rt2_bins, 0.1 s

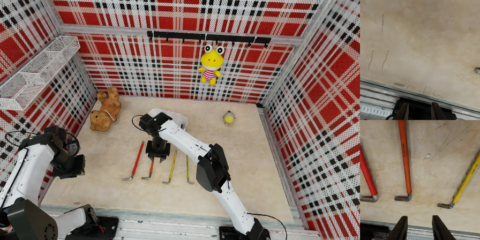R 271 78 94, -17 12 -98, 0 -99 -13, 33. L 169 385 127, 1 0 -100, 34 -94 1, 27. Camera -53 -29 802, 63 1 -78, 6 -100 3

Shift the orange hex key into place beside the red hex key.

1 128 128 128 128 128 128 164 128 128 128 128 128 128 178
